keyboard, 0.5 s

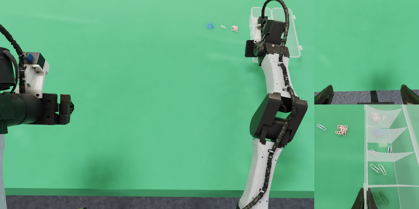R 406 717 616, 18 68 71, 98 -14 -12, 5. L -254 479 226, 1 89 46, 100 0 -3, 93. Camera 779, 0 90 44, 100 0 0

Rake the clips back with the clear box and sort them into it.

R> d1 f2 w2 x5
